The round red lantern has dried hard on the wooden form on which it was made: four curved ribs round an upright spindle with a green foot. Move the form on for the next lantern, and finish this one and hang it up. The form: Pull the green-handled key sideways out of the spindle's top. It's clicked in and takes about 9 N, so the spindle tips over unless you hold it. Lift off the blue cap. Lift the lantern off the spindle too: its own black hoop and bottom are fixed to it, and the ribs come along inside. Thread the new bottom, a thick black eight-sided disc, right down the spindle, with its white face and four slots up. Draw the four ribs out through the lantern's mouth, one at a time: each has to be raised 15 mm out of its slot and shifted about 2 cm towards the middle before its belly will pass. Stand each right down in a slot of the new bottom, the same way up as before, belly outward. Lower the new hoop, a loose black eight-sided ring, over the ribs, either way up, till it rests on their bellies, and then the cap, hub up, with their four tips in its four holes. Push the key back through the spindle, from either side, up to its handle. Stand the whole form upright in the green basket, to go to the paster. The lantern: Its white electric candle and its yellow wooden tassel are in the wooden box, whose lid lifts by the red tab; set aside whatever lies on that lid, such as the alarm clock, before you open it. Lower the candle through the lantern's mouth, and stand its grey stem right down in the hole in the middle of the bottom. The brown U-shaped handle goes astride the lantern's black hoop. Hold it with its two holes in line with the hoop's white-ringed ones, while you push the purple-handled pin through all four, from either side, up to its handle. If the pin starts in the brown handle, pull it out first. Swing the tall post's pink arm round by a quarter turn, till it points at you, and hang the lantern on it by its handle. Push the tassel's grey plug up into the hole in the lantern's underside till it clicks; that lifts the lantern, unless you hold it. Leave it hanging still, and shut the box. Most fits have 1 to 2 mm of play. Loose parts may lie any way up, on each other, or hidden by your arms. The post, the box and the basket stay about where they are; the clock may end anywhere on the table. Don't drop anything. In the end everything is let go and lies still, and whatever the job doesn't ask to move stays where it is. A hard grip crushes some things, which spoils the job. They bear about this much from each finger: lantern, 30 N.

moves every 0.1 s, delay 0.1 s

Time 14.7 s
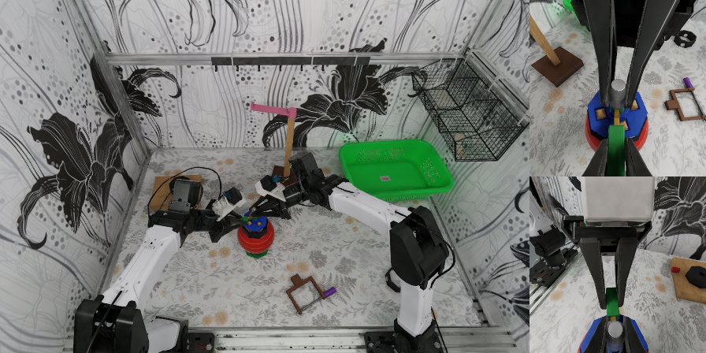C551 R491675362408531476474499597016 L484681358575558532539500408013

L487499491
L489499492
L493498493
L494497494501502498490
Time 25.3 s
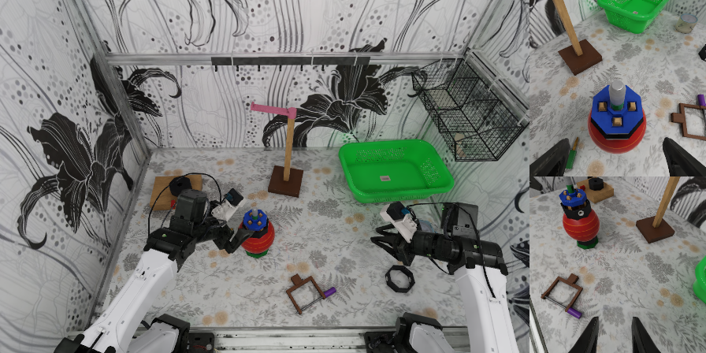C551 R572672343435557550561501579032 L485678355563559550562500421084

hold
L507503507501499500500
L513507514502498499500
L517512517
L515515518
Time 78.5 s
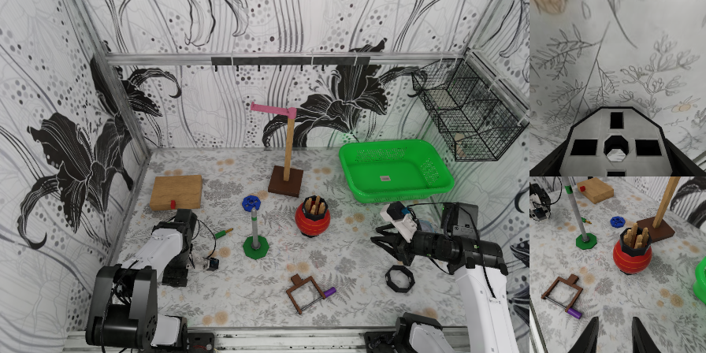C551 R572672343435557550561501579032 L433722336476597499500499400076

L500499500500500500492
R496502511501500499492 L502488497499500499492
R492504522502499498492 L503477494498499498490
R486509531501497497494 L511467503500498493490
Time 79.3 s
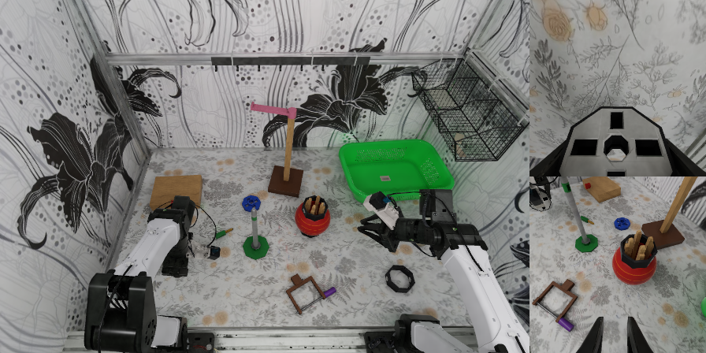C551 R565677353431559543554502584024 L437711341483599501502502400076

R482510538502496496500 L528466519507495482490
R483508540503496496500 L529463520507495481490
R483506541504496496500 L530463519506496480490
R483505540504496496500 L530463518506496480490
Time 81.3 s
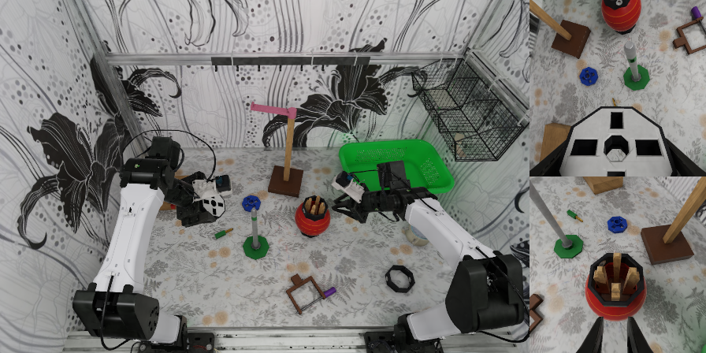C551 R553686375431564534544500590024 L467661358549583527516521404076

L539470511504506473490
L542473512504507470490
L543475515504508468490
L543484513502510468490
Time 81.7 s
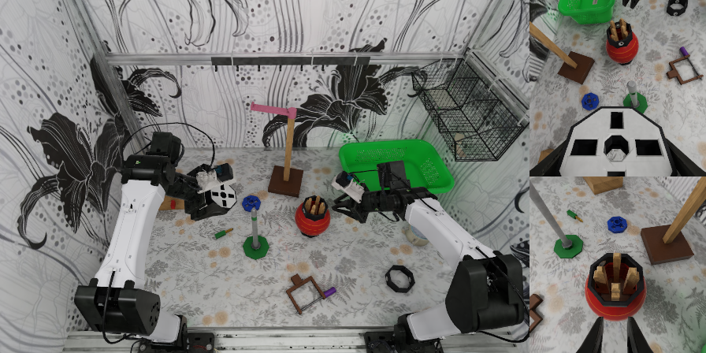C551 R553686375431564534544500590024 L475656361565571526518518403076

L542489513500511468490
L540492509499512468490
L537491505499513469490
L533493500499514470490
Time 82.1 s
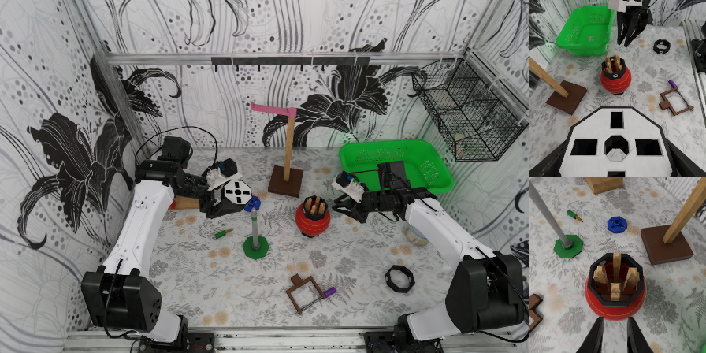C551 R553686375431564534544500590024 L486658363584551516514508401076

L530494497499515471490
L523499496500513476490
L518501496501511481490
L513500496503508485490
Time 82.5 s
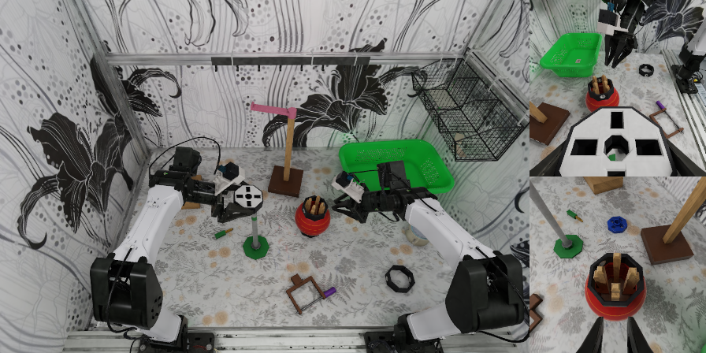C551 R553686375431564534544500590024 L492662362593536507507500400076

L510497497503507487490
L508497498503506490490
L506495498504505491490
L506498498503504493490
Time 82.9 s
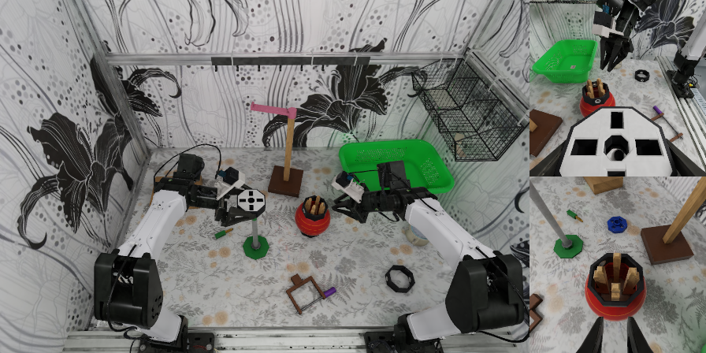C551 R553686375431564534544500590024 L494665362595530504505499400076

L505501497502504494490
L505499497502504494490
L505498498503504494490
L505497498503504494490
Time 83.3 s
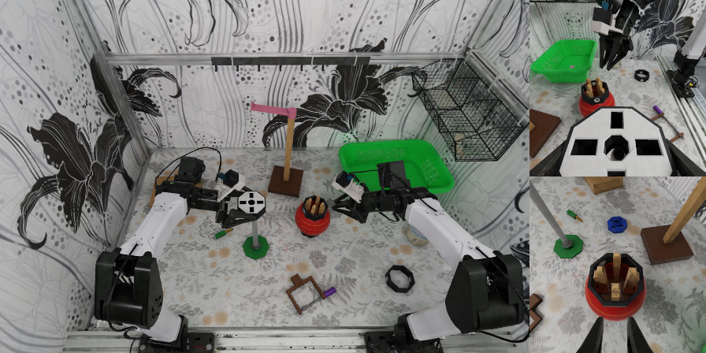C551 R553686375431564534544500590024 L494667362595529504504499400076

L505495498502504494490
L505493498502504495490
L504493497502504495490
L504493497502504495490
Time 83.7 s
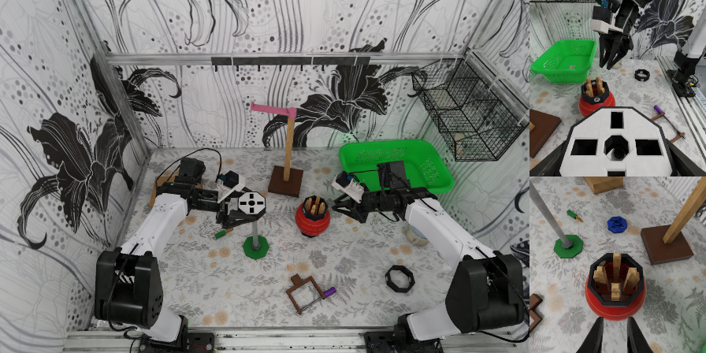C551 R553686375431564534544500590024 L494668362596529504504499400076

L504493497502504495490
L504494498502503495490
L503495499502502496490
L502496499502501498490
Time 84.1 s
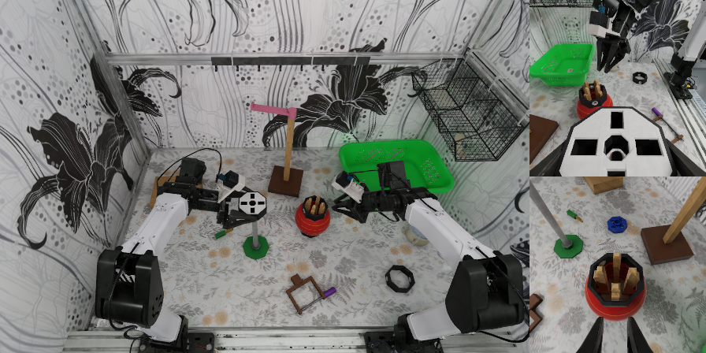C551 R553686375431564534544500590024 L495667361597526502502500400076

hold
hold
hold
hold
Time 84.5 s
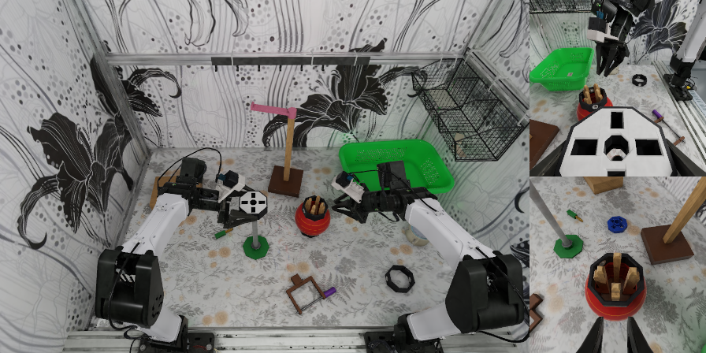C551 R553686374431564534544500590024 L495667361597525501501501400076

hold
hold
hold
hold
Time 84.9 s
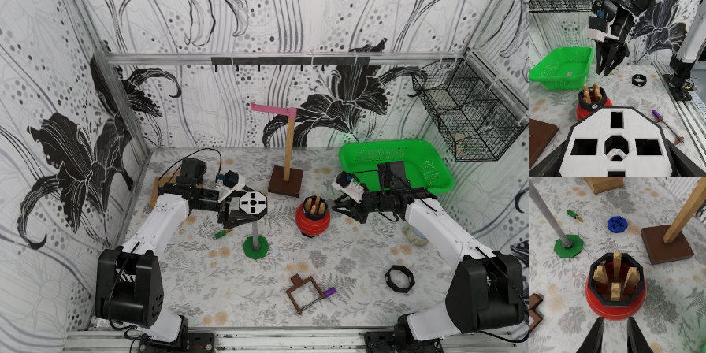C551 R553686374431564534544500590024 L495667361597525501501500400076

L500501500
L500503500
L500505500
L500506501501500501490
L500506502
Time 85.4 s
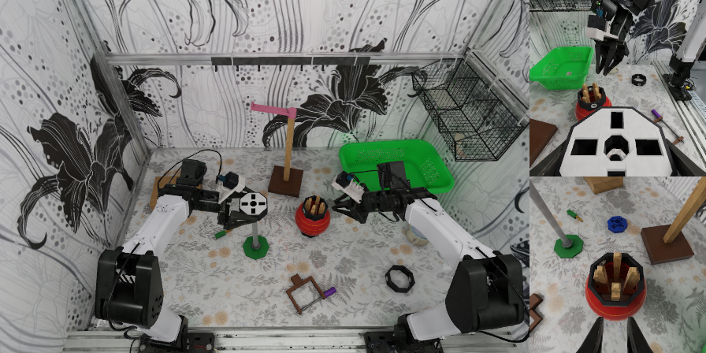C551 R553686374431564534544500590024 L495668361597525501501500400076

L500506502
L500509502
L500511502
L500509502
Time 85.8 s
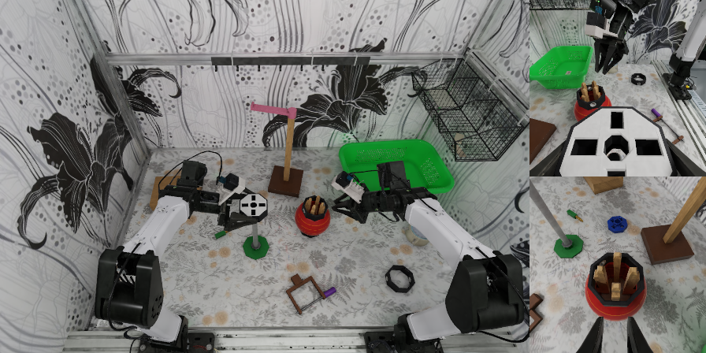C551 R553686374431564534544500590024 L495669361597525501501500400076

L500506502
L500504502
L500504502
L500504502
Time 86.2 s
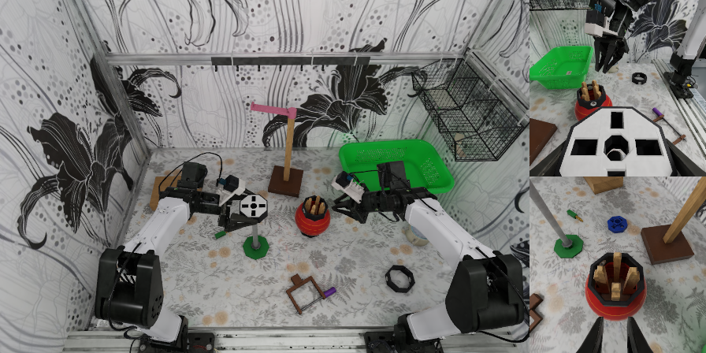C551 R553686374431564534544500590024 L495670361597524501501502400076

L500504502
L500504502
L500504501
L500504501
L500504501
L500503501
L500503501
L500503501
L500502501
L500502501
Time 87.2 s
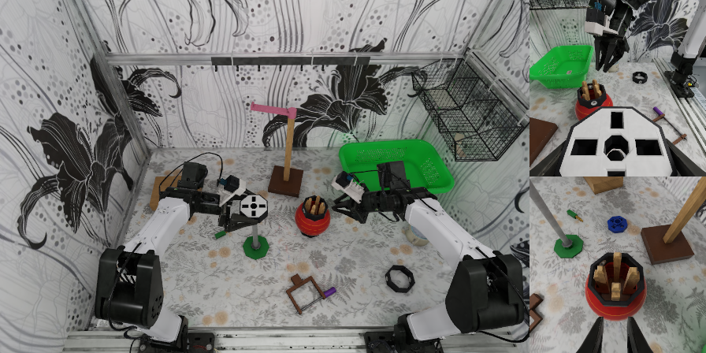C551 R553686374431564534544500590024 L495670361597525501501502400076

hold
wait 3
L500505501
L500511502502501499490
L500518502
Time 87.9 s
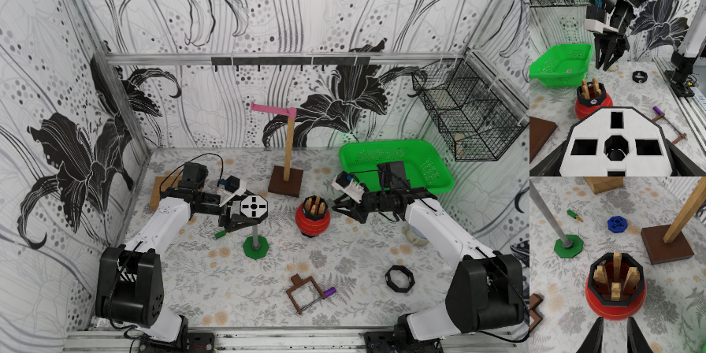C551 R553686374431564534544500590024 L495672361597525501501501400076

L500520503
L500521503503500499490
L500521503504500499490
L501523503504500499490
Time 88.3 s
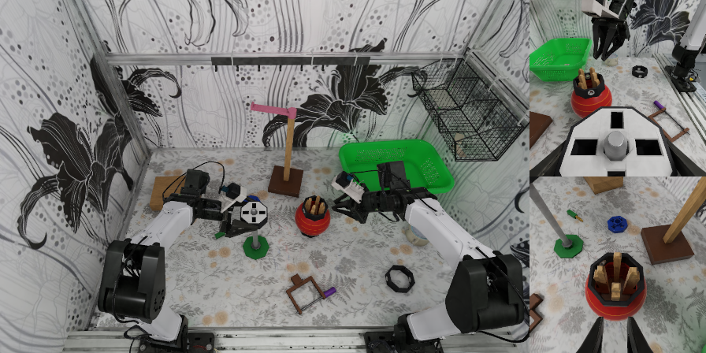C551 R553686374431564534544500590024 L495680361597526501501500400076

L501525504503500499490
L501527504
L501527504
L501527504503500499490
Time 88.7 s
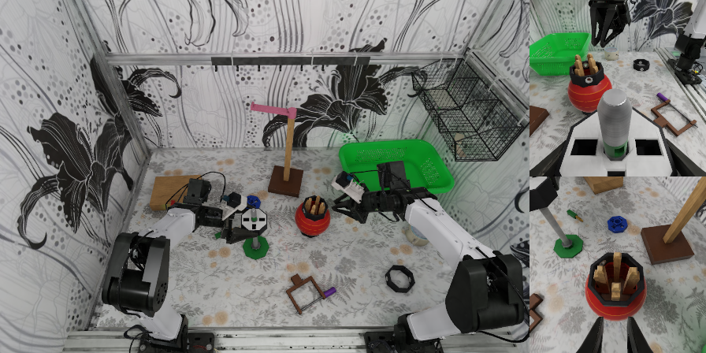C551 R553686374431564534544500590024 L495689361597526501501501400076

L501527504503500499490
L501527504
L501527504
L501527503
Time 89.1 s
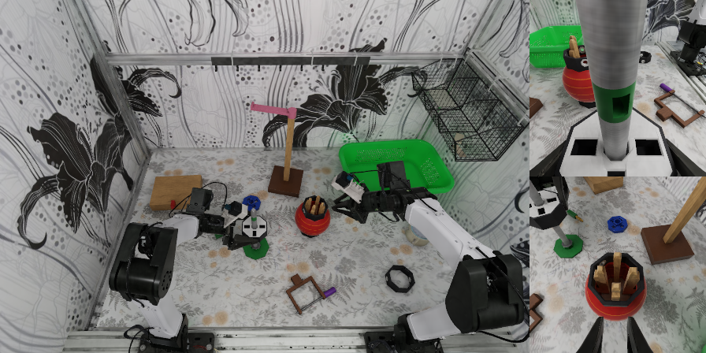C551 R553686374431564534544500590024 L495701361597525501500502400076

L501527503
L501527503
L501528503501500500490
L501518503
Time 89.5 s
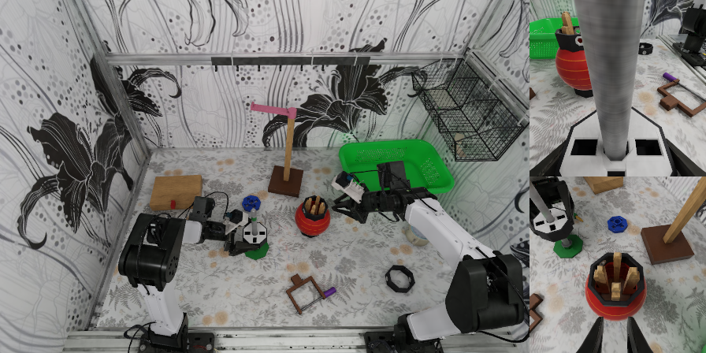C551 R553686374431564534544500590024 L495709361597525501500501400076

L501516503
L501513503
L501514503
L501514502
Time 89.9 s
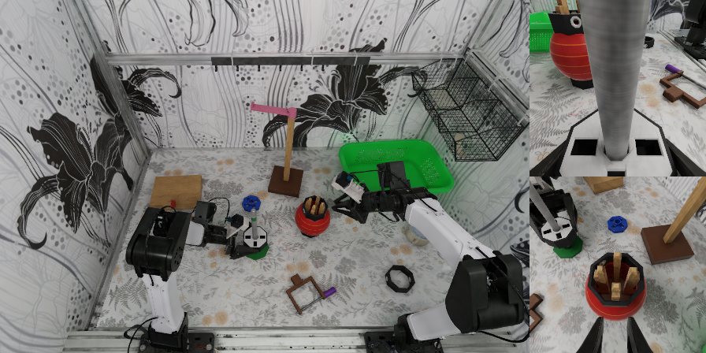C551 R553686374431564534544500590024 L495716361597526500500501400076

L501511502
L501509502
L501506502
L501506502
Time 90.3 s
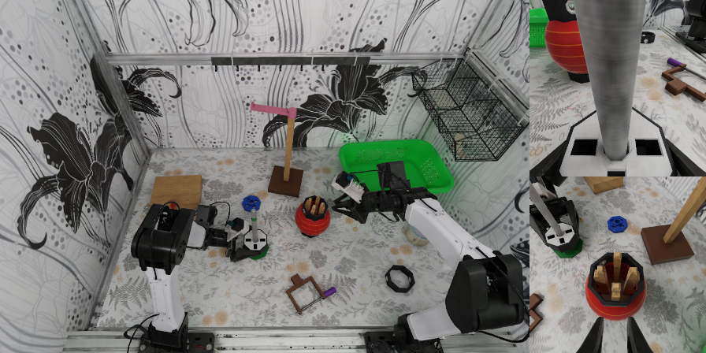C551 R553686374431564534544500590024 L495720361597526501500502400076

L500506501499500499490
L500508500
L500508500
L500504501
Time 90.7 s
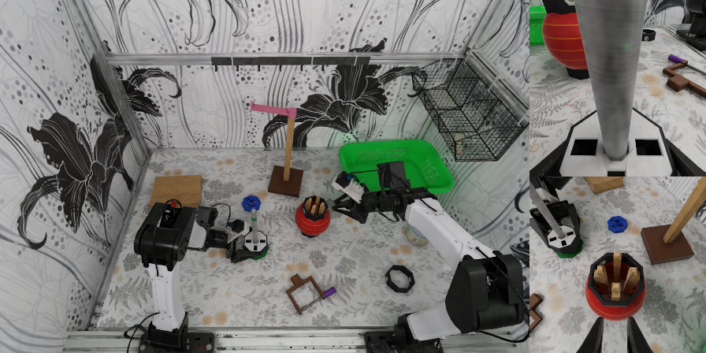C551 R553686374431564534544500590024 L495722361597526500500502400076

hold
hold
hold
R494503504 L500501500499499500516
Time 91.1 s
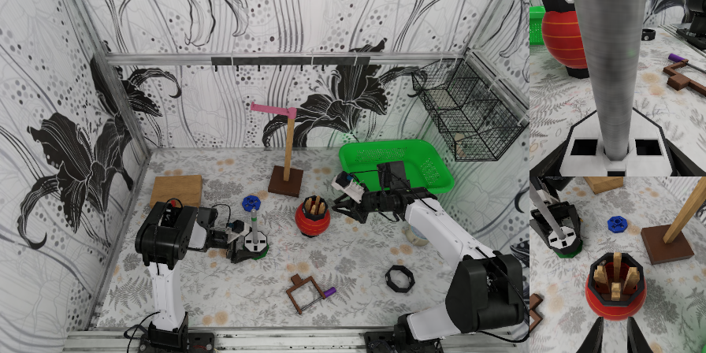C551 R553686374431564534544500590024 L495722361597525500500502400076

R488508508500501500500 L500501500499499500516
R482514512 L500502498498500500512
R479518514 L500503496
R482518515501503498500 L491499494497501501500
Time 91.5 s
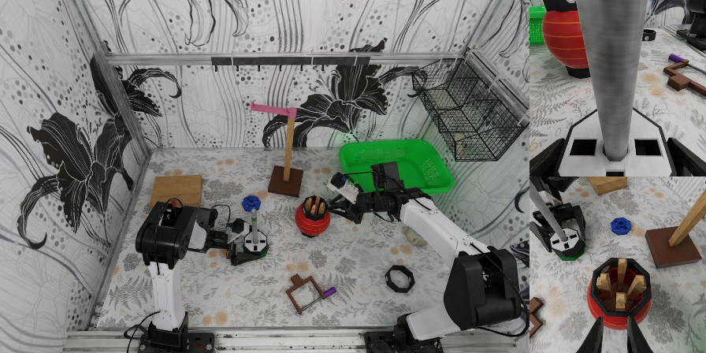C551 R549688375430564531542502591024 L495723361597525501500502400090

R485515515502503498500 L481496491497501501500
R492509513502504498500 L473488491497501500500
R498504511502504499500 L468478493
R501501509502504499500 L466469496500499499500
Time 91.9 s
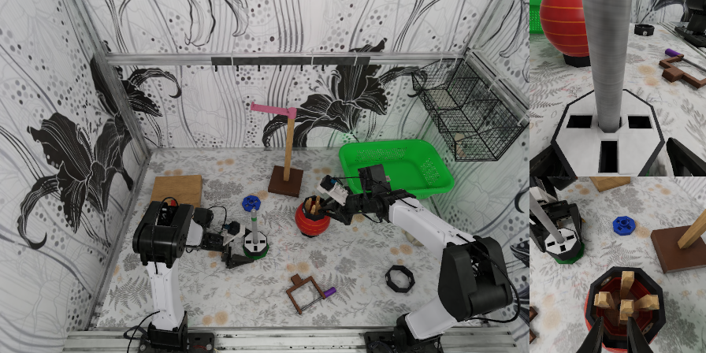C551 R544693376430565530542503591024 L490724360596528500501497400091

R501501508502503498500 L465465496499497499500
R502502507502503498500 L471468494498497499500
R502502506502502498500 L472467495496490500500
R501502505 L472466497495484502500
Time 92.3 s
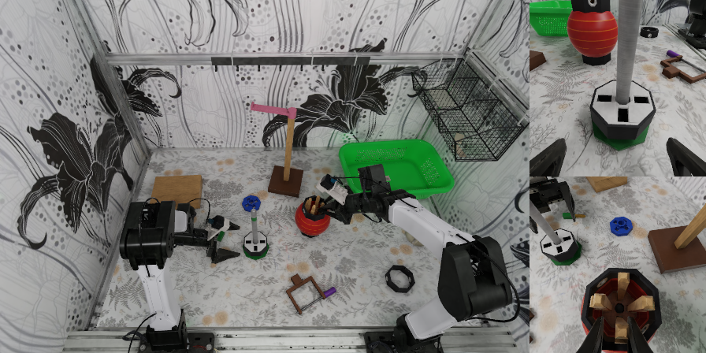C551 R544693378431564532543501590024 L478718362596528506507497400091

R500502503 L471465496494479504500
R500501502 L470468498493475506500
L472474497491475506500
L473478496490474506500
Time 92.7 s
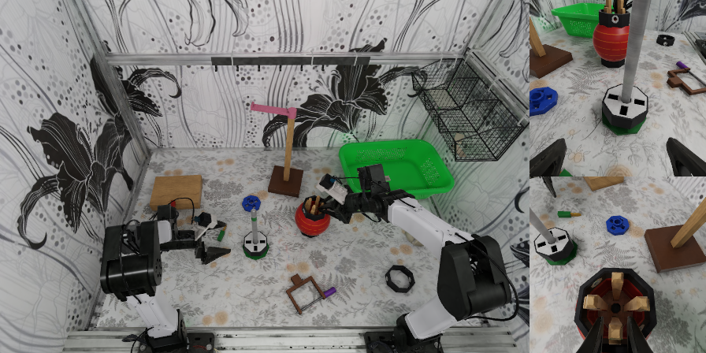C551 R545694379432565534544500590024 L470708359592532524526495404091

L472479497490474506500
L471480496489473507500
L470480496489473507500
L470481495489472506500
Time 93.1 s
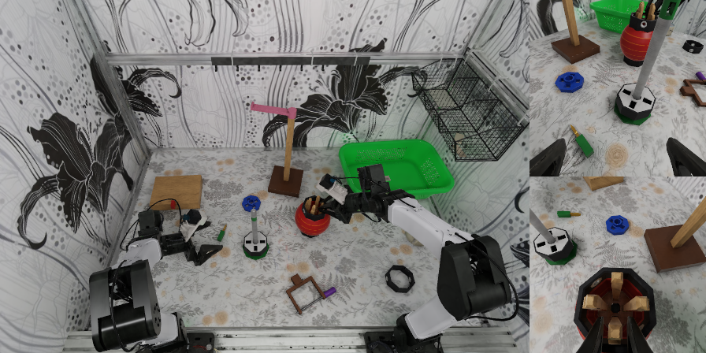C551 R545694379432565534544500590024 L461699358579540546553492416091

L470484492488472506500
L470485490487472505500
L470485490487472505500
L469484491488472506500
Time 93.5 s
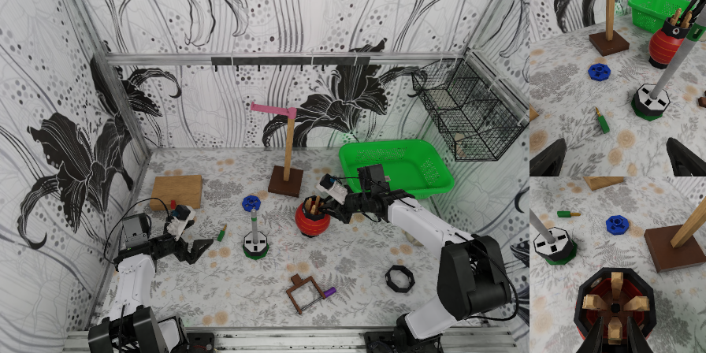C551 R545694379432565534544500590024 L454693356565547560571490431091

L468479493490472507500
L466475494491471507500
L465475493492471507500
L464476491492470507500
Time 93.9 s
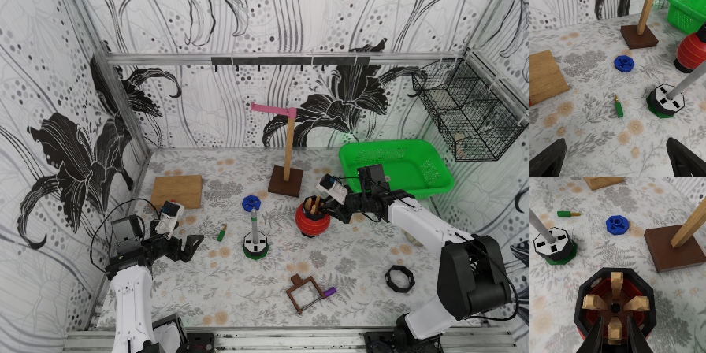C551 R545694379432565534544500590024 L446687354545556569587490452091

L465476490492470508500
L467476490493472508500
L474480492495478507500
L477483492496481506500
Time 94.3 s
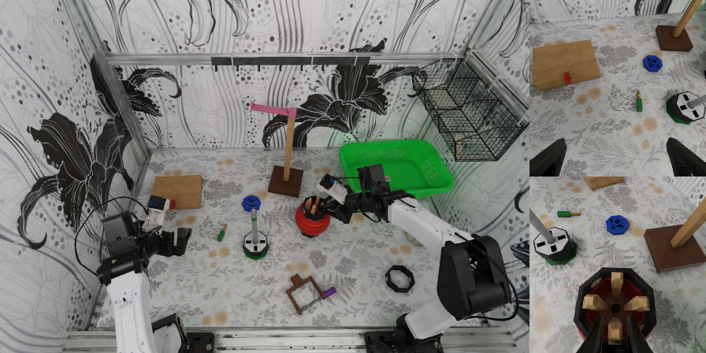C551 R545694379432565534544500590024 L437681353523563574597493476091

L481484493497484505500
L483482494498486505500
L485481495500488506500
L487483495500490505500
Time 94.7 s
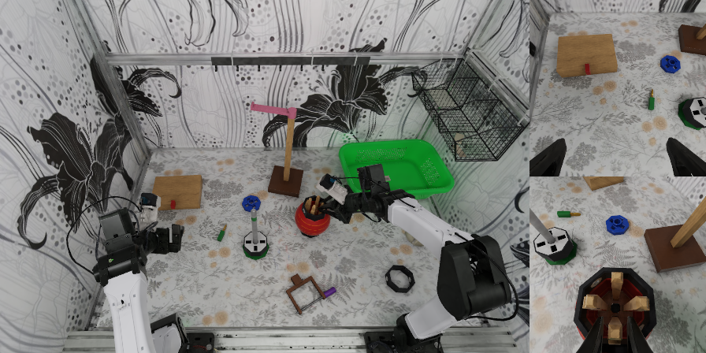C551 R545694379432565534544500590024 L432678351510568573599495491091

L489484496501491505500
L491482497502493505500
L492480498503494505500
L492480498503494505500
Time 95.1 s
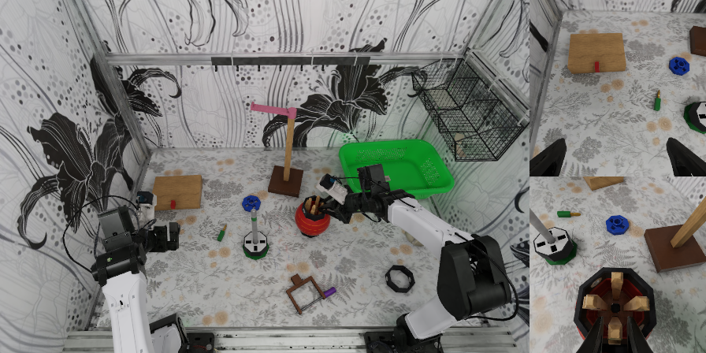C551 R545694379432565534544500590024 L430677351505569572600496496091

L493483499503495504500
L495486498503496504500
L495488498503497503500
L496488498503498503500
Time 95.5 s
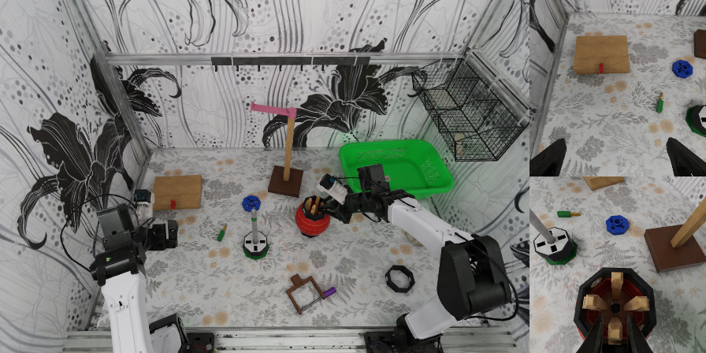C551 R545694379432565534544500590024 L429675351502569573600498499091

L496488499503498503500
L497488499503498503500
L497488499503498503500
L497491499502499502500
L499495499
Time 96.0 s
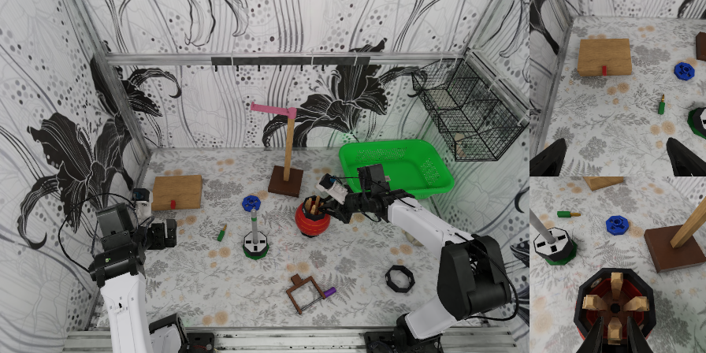C551 R545694379432565534544500590024 L429672351500567574600500501091

hold
hold
hold
hold
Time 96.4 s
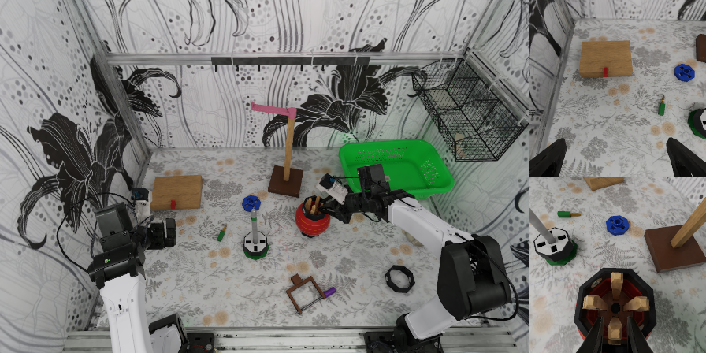C551 R544694379432565533544500590024 L429672351499567574600500501091

R500500500500500500477
R500500500500501500477
R500500500500501500491
R500500500500500500491
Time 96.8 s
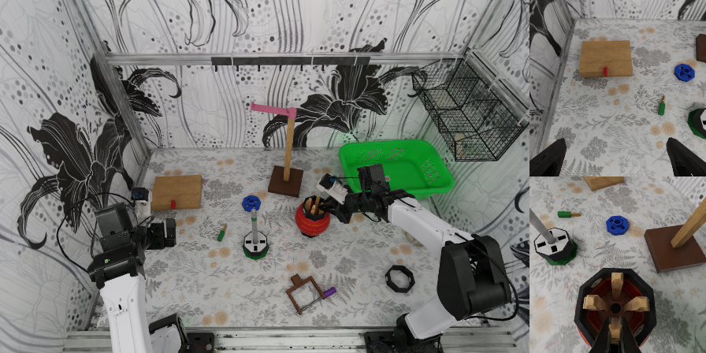C551 R544694379432565533544500590010 L429672351500567574600500501091

R500500500500500500491
R500495499
R501491498498501500491
R499486500
R498483501500501500491
R493487503
R488492504
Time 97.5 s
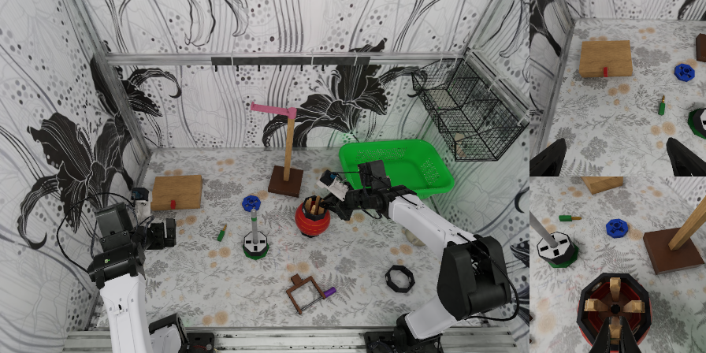C551 R544690379432565533545501590010 L429672351500567574600500501091

R488490504499501499491
R491488504
R497481503498502498491
R501475501498502498491
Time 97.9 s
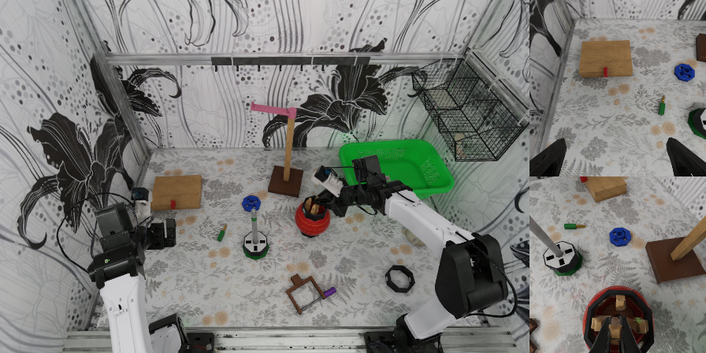C551 R540686380430564532543502590010 L429672351500567574600500501091

R503472499498502498491
R503473498497502498491
R505471496497502497491
R506467495497502497491
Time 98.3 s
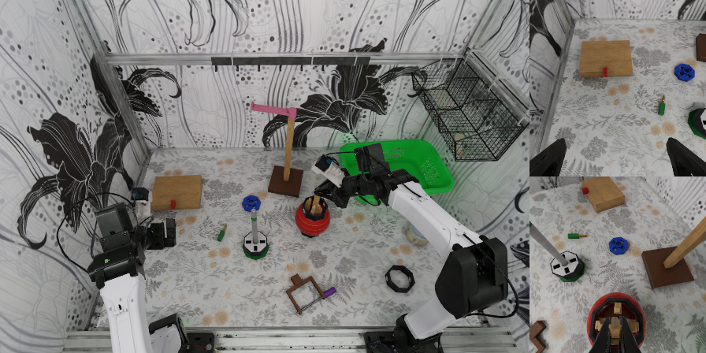C551 R539675381430564532543502590010 L429672351500567574600500501091

R506465494496501497491
R507466493496501497491
R516464492496502497491
R525460490496504497491
